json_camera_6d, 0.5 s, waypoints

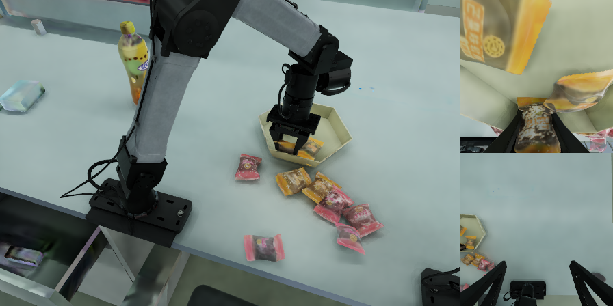R 535 -132 449, 14 29 95, 95 21 -21, 95. L 129 -8 717, -7 78 62, 91 30 -28, 36. Camera 551, -1 -68 -73
{"right": {"position": [0.535, -0.132, 0.449], "rotation": [0.264, -0.932, 0.246, 0.953, 0.214, -0.212], "gripper": 0.095}, "left": {"position": [0.129, -0.008, 0.717], "rotation": [0.404, -0.543, 0.736, 0.912, 0.302, -0.278], "gripper": 0.036}}

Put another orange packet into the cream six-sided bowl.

{"right": {"position": [0.535, -0.132, 0.449], "rotation": [0.264, -0.933, 0.246, 0.954, 0.214, -0.212], "gripper": 0.095}, "left": {"position": [0.129, -0.010, 0.715], "rotation": [0.401, -0.549, 0.733, 0.914, 0.296, -0.278], "gripper": 0.027}}
